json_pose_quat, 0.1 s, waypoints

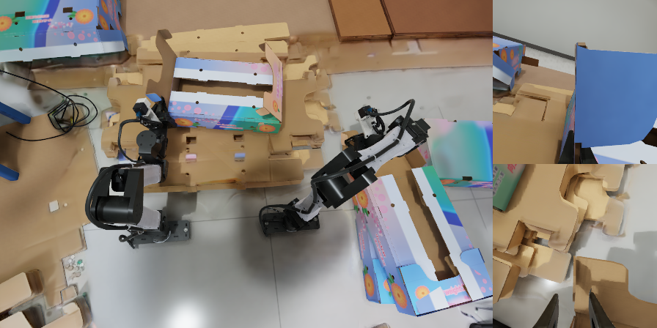R 227 -440 183, 52 28 -81, 28 -95 -15, 27. L 399 185 225, 99 -10 13, -14 -94 30, 3. Camera -151 -29 1017, 36 -6 -93, -8 -100 3
{"right": {"position": [0.227, -0.440, 0.183], "rotation": [0.116, -0.944, -0.115, -0.288], "gripper": 0.027}, "left": {"position": [0.399, 0.185, 0.225], "rotation": [0.153, 0.657, 0.068, 0.735], "gripper": 0.003}}

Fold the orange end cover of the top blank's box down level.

{"right": {"position": [0.237, -0.431, 0.172], "rotation": [0.122, -0.943, -0.108, -0.291], "gripper": 0.020}, "left": {"position": [0.399, 0.186, 0.228], "rotation": [0.149, 0.658, 0.070, 0.735], "gripper": 0.000}}
